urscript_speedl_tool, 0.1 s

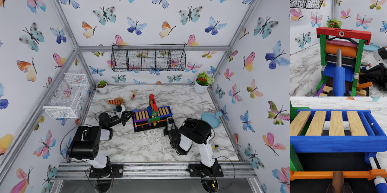R 167 859 436, -18 27 95, 98 -1 19, 11. L -85 700 427, 89 -2 46, 46 -6 -89, 12. Camera 881, 0 78 63, 100 0 0

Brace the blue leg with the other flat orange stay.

speedl(in_tool([0.017, 0.009, 0.003, -0.07, 0.05, 0.02]), a=5) # right
rq_move(255) # right
speedl(in_tool([0.000, 0.000, 0.000, 0.00, 0.00, 0.00]), a=5) # left
rq_move(255) # left
